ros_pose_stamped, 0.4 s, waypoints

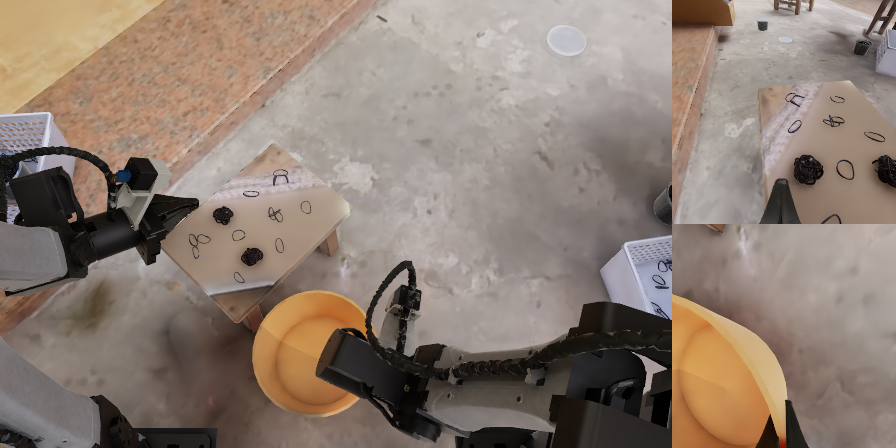R 133 -50 103, 35 16 -92, -25 -94 -25, 3. L 337 208 196, 54 -76 -36, -81 -59 4, 0. Camera 0 -1 862, 42 0 -91, 0 -100 0
right_pose: {position: {x: 0.1330, y: -0.0503, z: 0.1027}, orientation: {x: -0.970, y: 0.144, z: -0.163, w: 0.106}}
right_gripper: {position: 0.0034}
left_pose: {position: {x: 0.3370, y: 0.2083, z: 0.1959}, orientation: {x: 0.740, y: -0.366, z: 0.496, w: 0.269}}
left_gripper: {position: 0.0000}

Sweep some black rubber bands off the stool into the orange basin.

right_pose: {position: {x: 0.1422, y: -0.0427, z: 0.1095}, orientation: {x: -0.965, y: 0.151, z: -0.182, w: 0.110}}
right_gripper: {position: 0.0000}
left_pose: {position: {x: 0.3364, y: 0.2077, z: 0.1952}, orientation: {x: 0.741, y: -0.366, z: 0.493, w: 0.272}}
